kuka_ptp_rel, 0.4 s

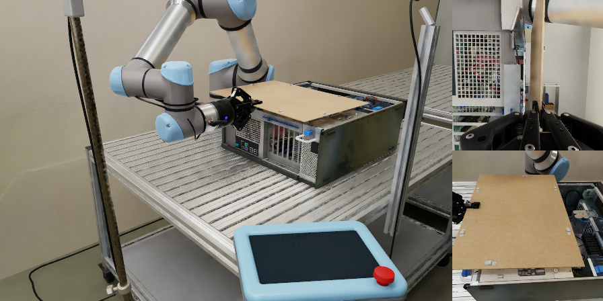R joints 28 -45 75 -28 -61 -91, 420 -234 201, 2 100 3, 0 -3 100, 4. Camera 1218 -1045 525, -70 61 -39, 66 75 0

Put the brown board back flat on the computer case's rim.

PTP_REL {A1 0.19, A2 0.31, A3 1.06, A4 -1.36, A5 0.19, A6 -0.04}
GRIP(0.3)
